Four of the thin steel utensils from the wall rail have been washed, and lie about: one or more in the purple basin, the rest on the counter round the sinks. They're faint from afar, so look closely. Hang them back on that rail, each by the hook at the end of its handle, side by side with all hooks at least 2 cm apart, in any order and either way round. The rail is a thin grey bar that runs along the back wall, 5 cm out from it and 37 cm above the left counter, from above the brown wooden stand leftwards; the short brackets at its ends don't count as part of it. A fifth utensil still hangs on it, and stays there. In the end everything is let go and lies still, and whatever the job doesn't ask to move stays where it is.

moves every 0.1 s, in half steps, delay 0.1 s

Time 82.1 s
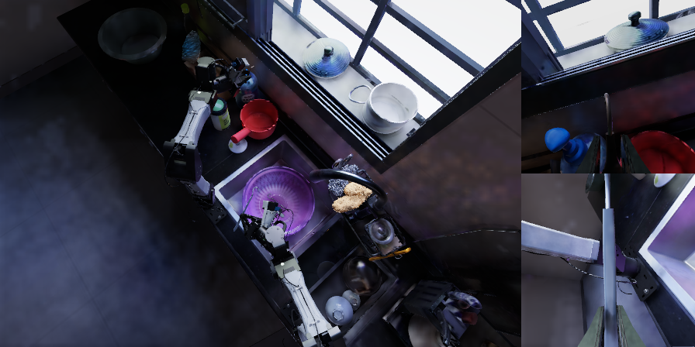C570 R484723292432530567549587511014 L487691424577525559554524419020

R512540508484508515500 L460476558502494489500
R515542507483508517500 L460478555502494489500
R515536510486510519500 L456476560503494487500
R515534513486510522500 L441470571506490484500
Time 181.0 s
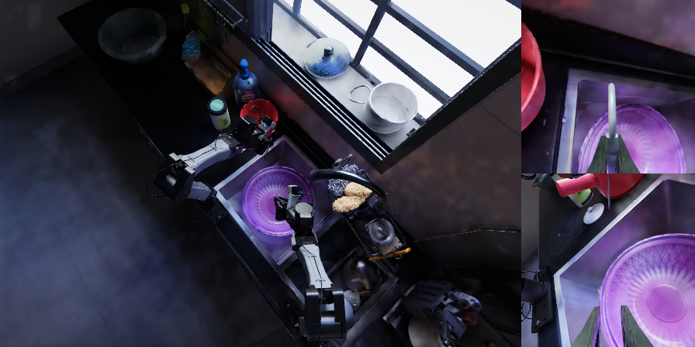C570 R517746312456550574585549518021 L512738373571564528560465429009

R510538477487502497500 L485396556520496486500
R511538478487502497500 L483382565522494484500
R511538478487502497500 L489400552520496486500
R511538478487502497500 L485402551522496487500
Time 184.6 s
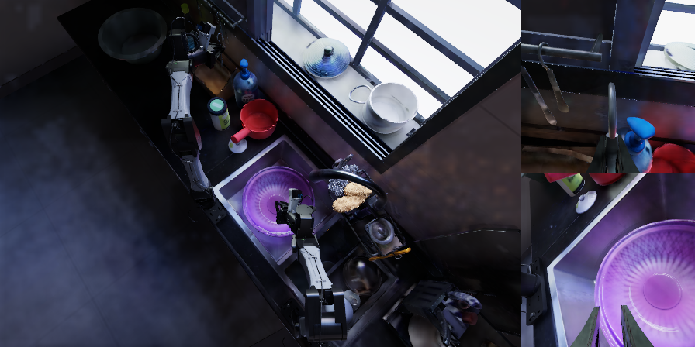C570 R518750309457555571586549514021 L462687452571527565569491428009

L485476545514496502500
L489476543513496503500
L490474542513496503500
L493478529511494502500
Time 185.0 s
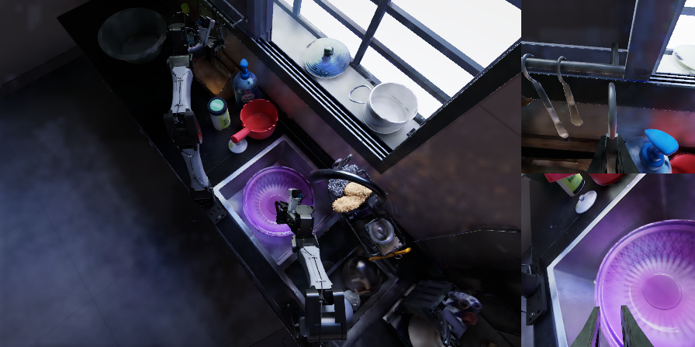C570 R518750309457555571586549514021 L462687459571525566569494428009

L496482523509494502500
L497480521507494501500
L496484526507494501500
L498486527506494502500
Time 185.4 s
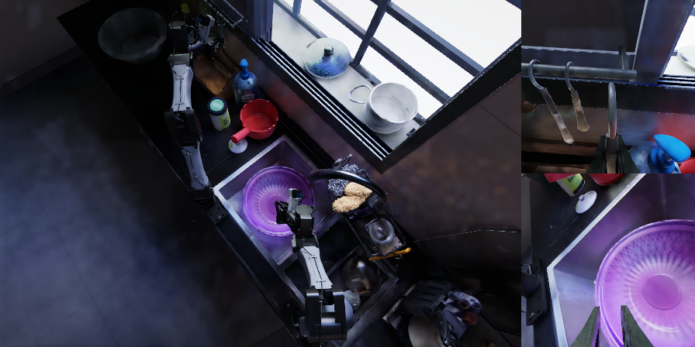C570 R518750309457555571586549514021 L461688461571524566569494428009

L499482520506494502500
L500480518506494502500
L501480520507492501500
L500482518507492501500
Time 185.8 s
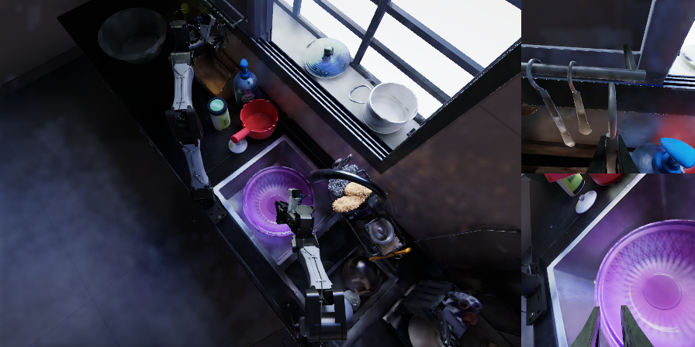C570 R518750309457555571586549514021 L462688463572524565568494427009

L498482517506492502500
L495484514506492502500
L493482515506492502500
L492482512506492502500
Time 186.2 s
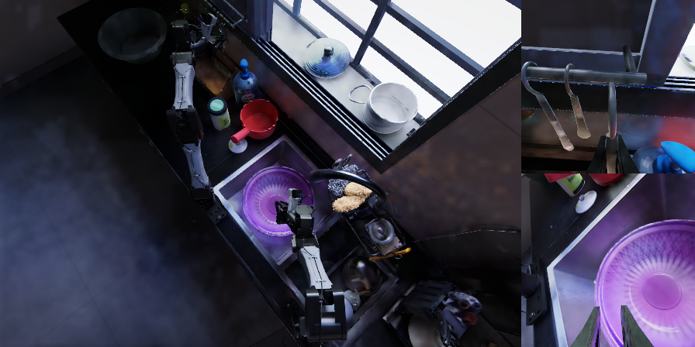C570 R518750309457555571586549514021 L463688464572523565568494427009

L492480512506492502500
L492480512506492502500
L492480512506492502500
L492480512506492502500
L492480512506492502500
L492480512506492502500
L493484508504492501500
L496492505502494501500
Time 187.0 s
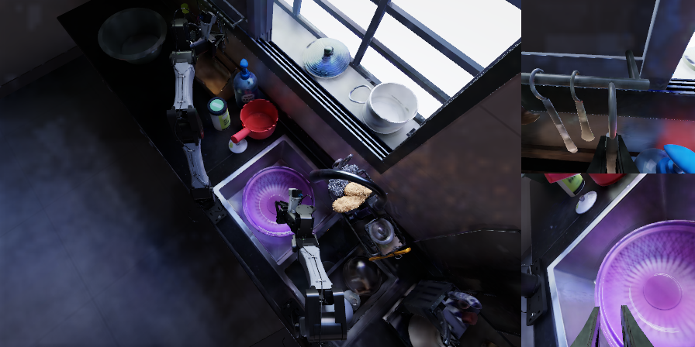C570 R518750309457555571586549514021 L462687465570523567570496428009

L497496503
L499494502
L499494502
L500494500
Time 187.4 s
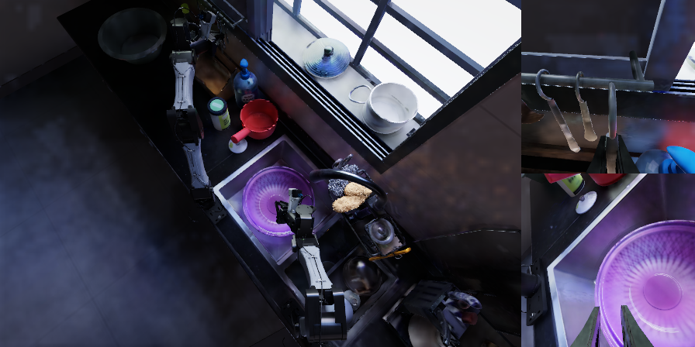C570 R518750309457555571586549514021 L462687465570523568570497429009

L500496500
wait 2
L503498503
L505498504
L509496508
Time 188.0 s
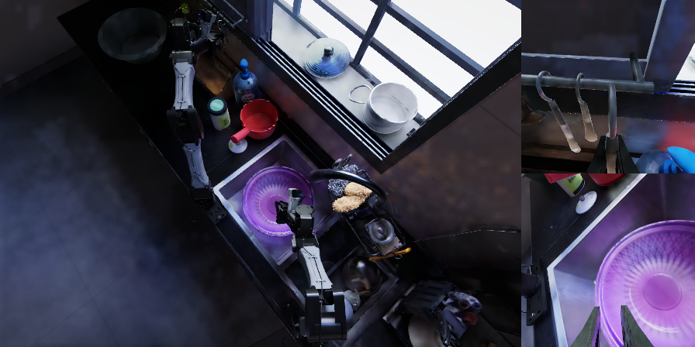C570 R518750309457555571586549514022 L462686465569523568571497429009

L512498511
L517502514
L521504518
L523508520
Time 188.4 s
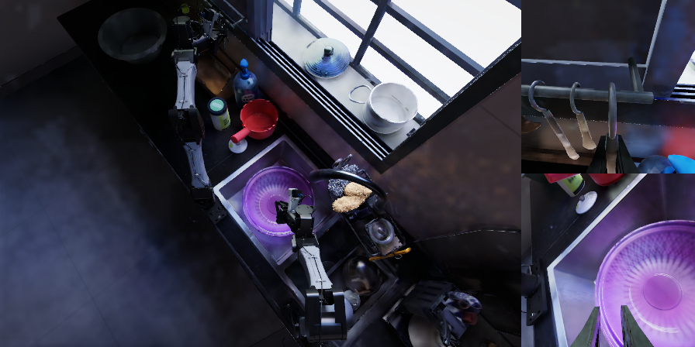C570 R518750309457555571586549514022 L465686467570522568570497429009

L523510520
L515516516
L509518514
L504514511
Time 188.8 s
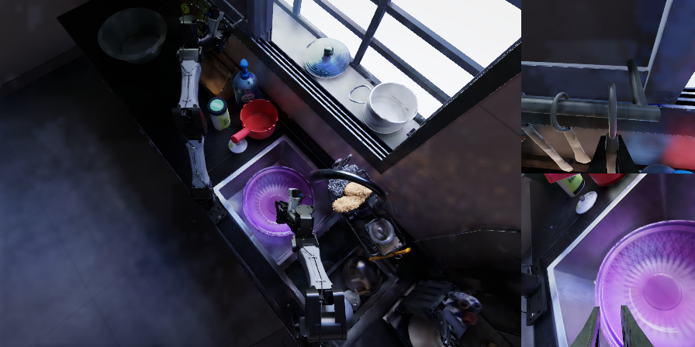C570 R518750309457555571586549514022 L469688470570523568570497429009

L501518508
L502524507
L500526506
L502534504493500499500
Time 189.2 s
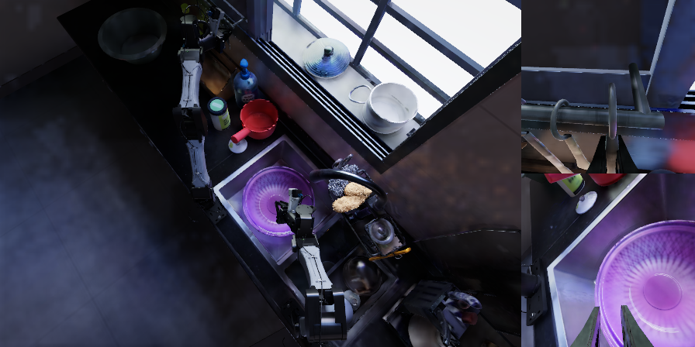C570 R518750309457555571586549514022 L469688471569521569571499429009

L503530503
L503532503
L502534501
L500524500
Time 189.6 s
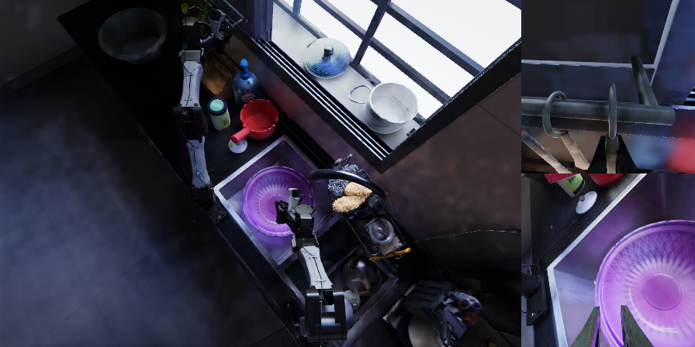C570 R518750309457555571586549514022 L470690471570522568570498429009

L500518500
L498516499
L498516499
L498516499
L498516499
L498516499
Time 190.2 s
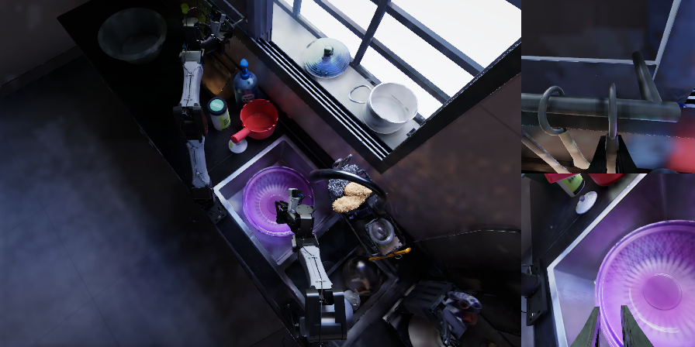C570 R518750309457555571586549514022 L470691471570522568570498429009

L500508497
L500504497
L500504497
L500504497
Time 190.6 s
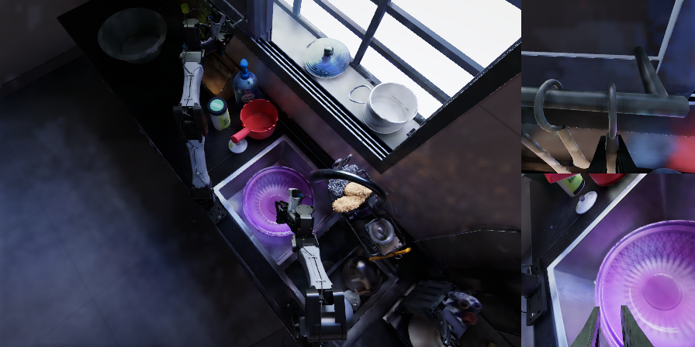C570 R518750309457555571586549514022 L470692472570522568570497429009

L500504497
L500504497
L500504497
L500504497
L500504497
L500504497
L500504497
L500504497
L500504497
L500504497
L498504499
L498504499
L497504500
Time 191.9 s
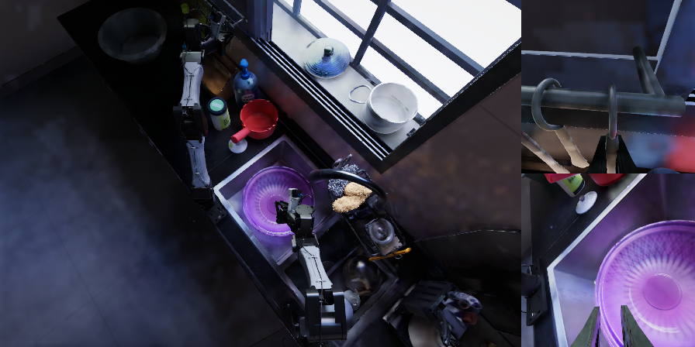C570 R518750309457555571586549514022 L470692471570522568570497429009

L497504500
L497502500500500500514
L499500502500500500513
L497496500502500501507
L499486502
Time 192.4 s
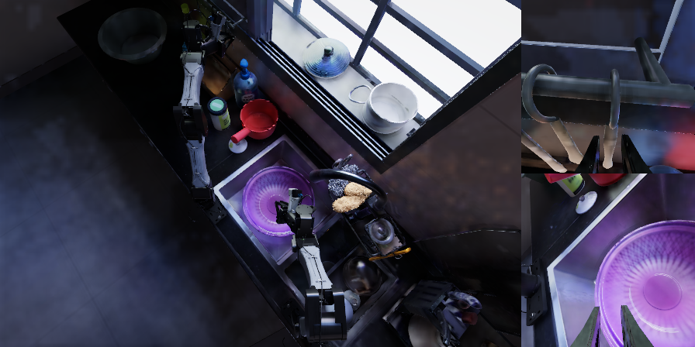C570 R518750309457555571586549514022 L470694471570524568570495429021

L493484496
L487482491507500501500
L474476478507500501500
L466454465510500501500
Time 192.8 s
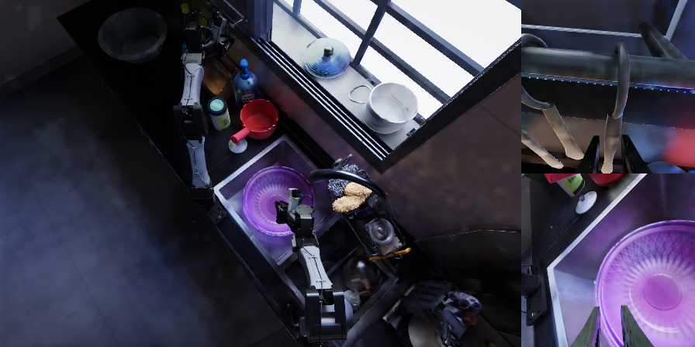C570 R518750309457555571586549514022 L470700470570527566570491430021

L450426448517500502500
L436410436520502501500
L434418432520504501500
L440434435519506503500
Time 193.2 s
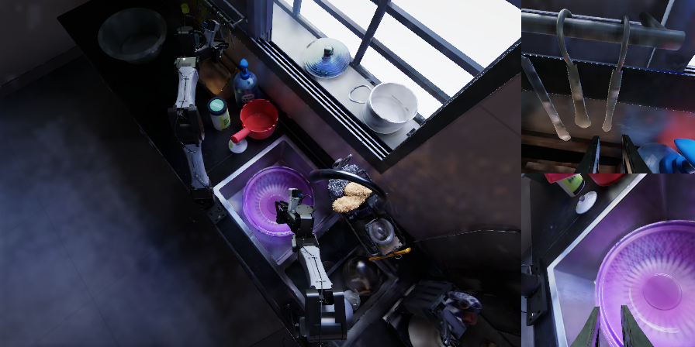C570 R518750309457555571586549514022 L460695463568527568573491432021

L466452454516508503500
L472462459516508503500
L474468459514508502500
L473464464514506502500
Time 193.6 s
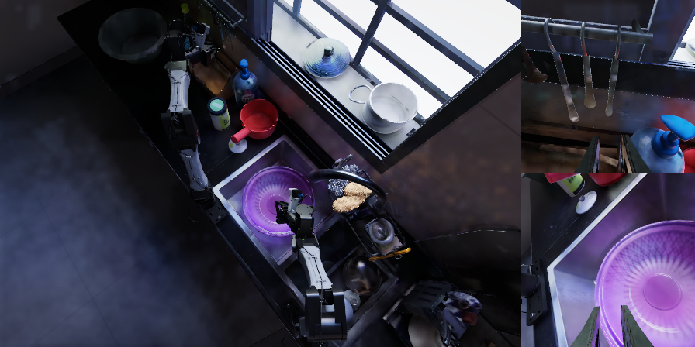C570 R518750309457555571586549514022 L455695457568527568572491431021

L474458466516506503500
L479456469517506504500
L481460470516506503500
L486460477516506503500
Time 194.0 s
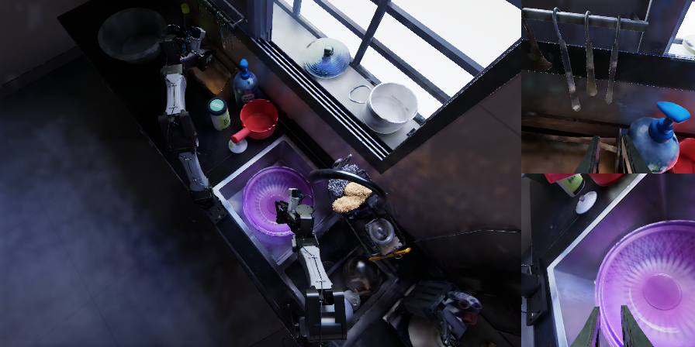C570 R518750309457555571586549514022 L451696453568527568572491431021

L486462480516506503500
L487464481516506503500
L484464478516504503500
L487462481516504503500
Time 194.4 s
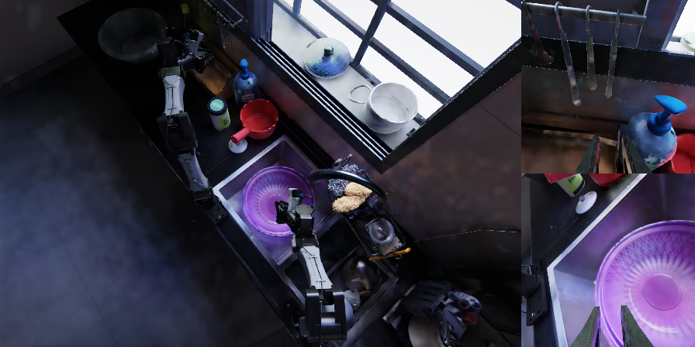C570 R518750309457555571586549514022 L449697452569527568572491431021

L490460481516504503500
L490460481516504503500
L492460485516504503500
L492458488516504503500
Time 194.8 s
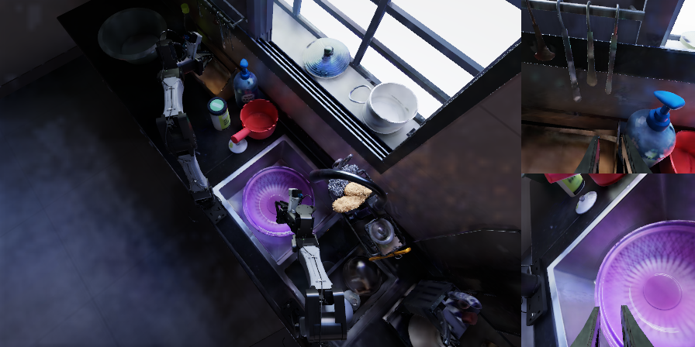C570 R518750309457555571586549514022 L448697450569526568572491431021

L495458490516506503500
L496458489516506503500
L495458490516504503500
L495460490516504503500
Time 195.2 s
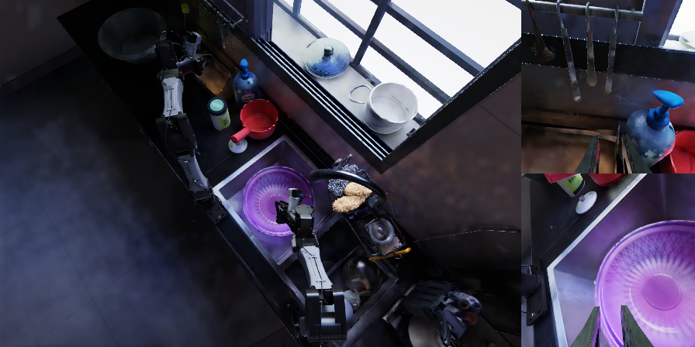C570 R518750309457555571586549514022 L448697450569526568571491430021

L495460490514504502500
L495460490514504502500
L495458490514504502500
L495458490513504503500
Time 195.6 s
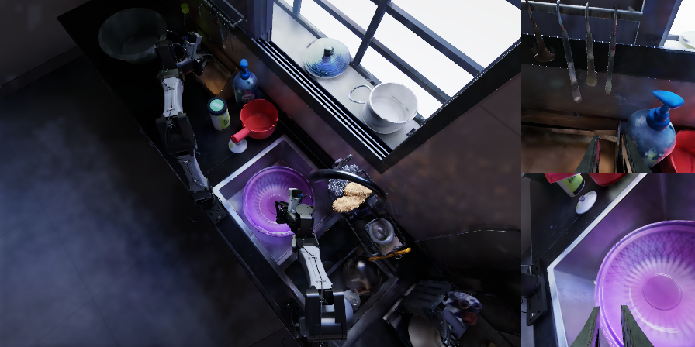C570 R518750309457555571586549514022 L448697450569526568571492430021

L494460489513504503500
L495458490513504503500
L494456492516504503500
L494456492514502502500
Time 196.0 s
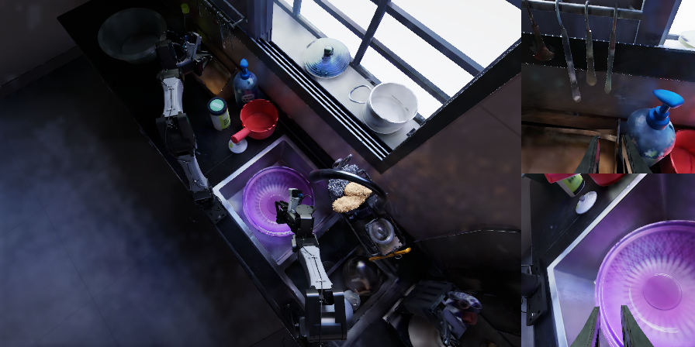C570 R518750309457555571586549514022 L448697450569526567571491430021

L494456492514502502500
L495458490514502502500
L495458490514502502500
L495458490513502503500
L494458492511502502500
